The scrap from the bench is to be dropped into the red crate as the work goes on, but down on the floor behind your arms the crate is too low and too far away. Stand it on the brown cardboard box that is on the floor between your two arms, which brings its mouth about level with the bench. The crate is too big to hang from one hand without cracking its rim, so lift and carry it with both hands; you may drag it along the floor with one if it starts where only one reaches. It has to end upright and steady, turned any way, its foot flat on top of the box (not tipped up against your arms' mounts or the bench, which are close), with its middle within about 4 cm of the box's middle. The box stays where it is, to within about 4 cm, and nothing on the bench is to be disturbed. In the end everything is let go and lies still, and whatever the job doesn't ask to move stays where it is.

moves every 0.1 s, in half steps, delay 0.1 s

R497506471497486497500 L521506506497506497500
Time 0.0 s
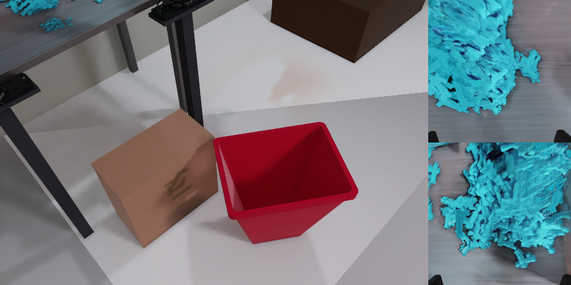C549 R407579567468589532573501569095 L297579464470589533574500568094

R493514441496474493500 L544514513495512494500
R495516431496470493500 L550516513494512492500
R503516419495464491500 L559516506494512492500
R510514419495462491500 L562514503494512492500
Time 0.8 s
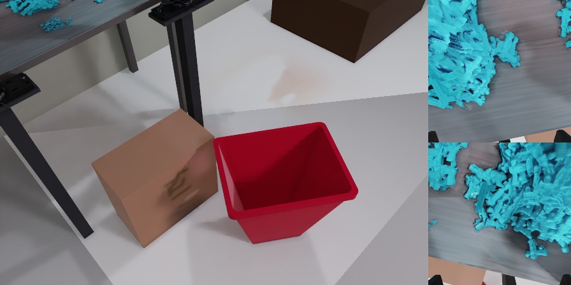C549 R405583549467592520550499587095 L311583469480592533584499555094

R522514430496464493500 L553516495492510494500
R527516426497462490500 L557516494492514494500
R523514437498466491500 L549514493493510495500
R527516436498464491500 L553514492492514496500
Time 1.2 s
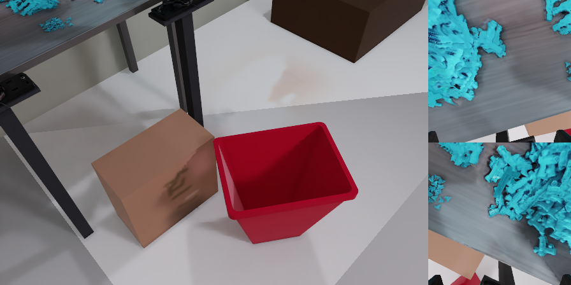C549 R407586537467594512531499595095 L320586471486594531589498546094

R531520430498460491500 L557516494492516496500
R528516443498466491500 L548514492492512496500
R532514442498464491500 L549514490492514496500
R534516438500460490500 L554514489492516496500
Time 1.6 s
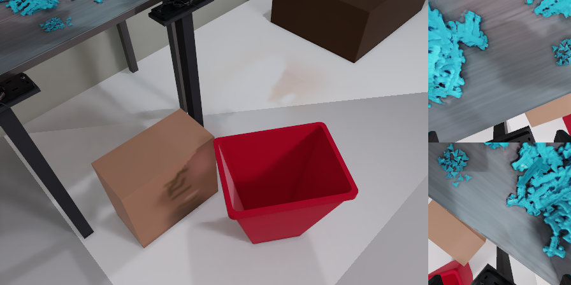C549 R409588527469595505513499599095 L328588471491595529593498536094

R543522423500450490500 L566520489490522498500
R547522422501448492500 L571522488490524498500
R550522425501448492500 L567520486492526499500
R549520428501448492500 L564520486493526501500
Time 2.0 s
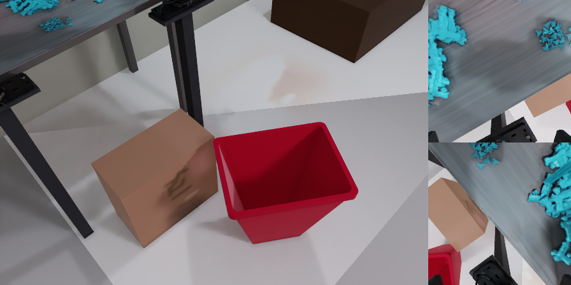C549 R414592515472596498487498599095 L339591472496596527598498521094

R549520431501448492500 L562520487493528501500
R550522435499450493500 L562520487494528502500
R553520435501448494500 L561520489497530503500
R551518437499448496500 L562520490497530503500
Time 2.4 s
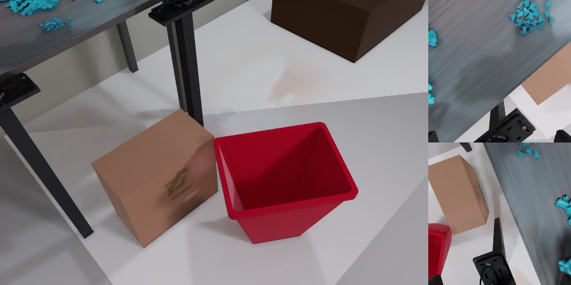C549 R420595504478597493460498591095 L351595470501597523600498501094

R550516435497448497500 L562518493501532502500
R550518435496448498500 L564516496503532503500
R552518434496448501500 L567516496504534502500
R552518434496448501500 L570516497507536502500
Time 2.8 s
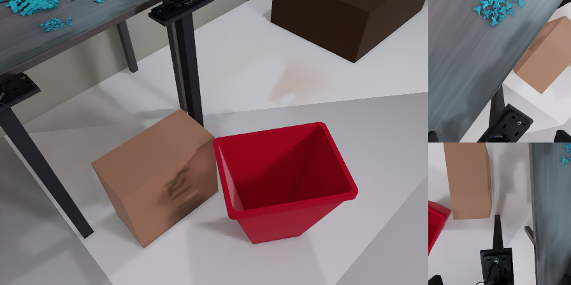C549 R428599493483598487435498576095 L362598468506598521598499479094

R554516434494448502500 L573516494508538501500
R554516434494448502500 L576516492508540501500
R557516434493450501500 L578514490509540498500
R557516434493450501500 L579514489510540497500
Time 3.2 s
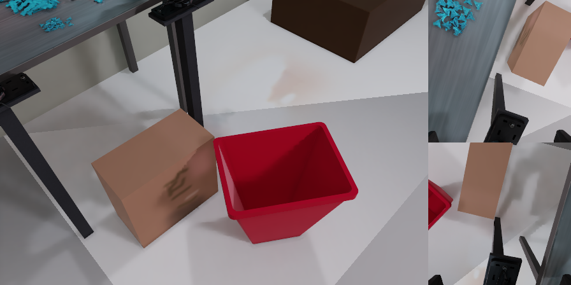C549 R437601482486597482416498554095 L376601466511597520589500454094

R541512453494464499500 L556510495509526498500
R544514453494466499500 L558510491509526495500
R549514449493464501500 L565510488509530495500
R547512456496468501500 L557510487507526496500
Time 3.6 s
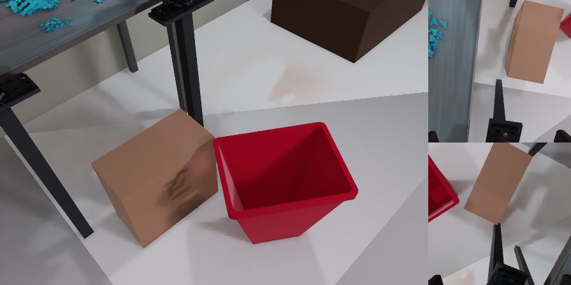C549 R444603474490597477406499535095 L386603463516597520578500437094

R548512455493468501500 L563510485507528496500
R550512454493468501500 L567512481508530494500
R546512459493472501500 L558512483506526495500
R551512458493470501500 L563510476508528494500
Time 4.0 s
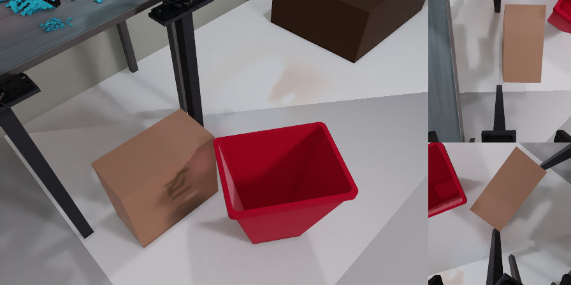C549 R452605468493596472402498518095 L397605458522596519565501424094

R555512457492470499500 L568508472508530491500
R551510461493472501500 L564508470506530492500
R555510460492472499500 L564508468506530492500
R559510459490472500500 L567508462508532491500
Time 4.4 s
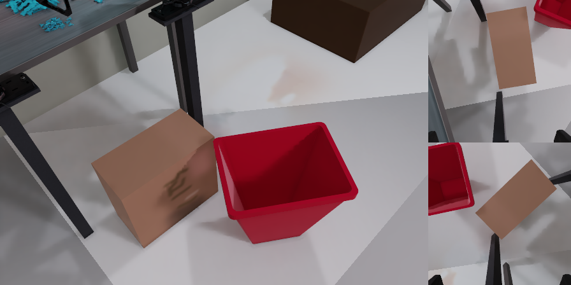C549 R460607462497595469400498503095 L406607452528594517551501414094

R557510463492472499500 L562508462508530491500
R559510462492474499500 L564508455507532489500
R562508462489474499500 L564506455507532489500
R562508465489474499500 L561506455507530489500
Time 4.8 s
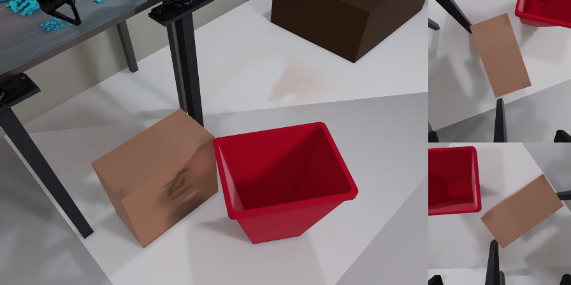C549 R469608456501594465401497489095 L415608445534593514535501406094

R563508466489474499500 L562504449505532488500
R564508465489476499500 L561504445506532485500
R564508468489476499500 L559502443506530485500
R568506469487476497500 L557502437504532486500
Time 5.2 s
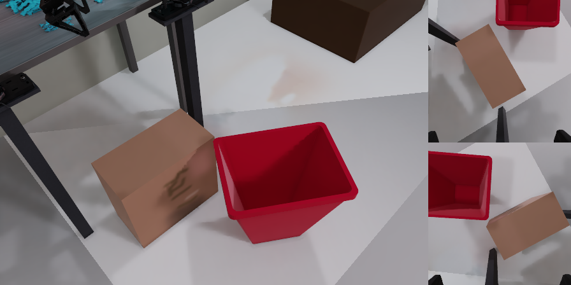C549 R479609451507592461403497476095 L423609435541591509517502402094

R567506471487478497500 L556502436504532486500
R565504472487478497500 L551502437504530486500
R546504477490484498500 L538500455503520487500
R539504481493488498500 L532500463503516487500
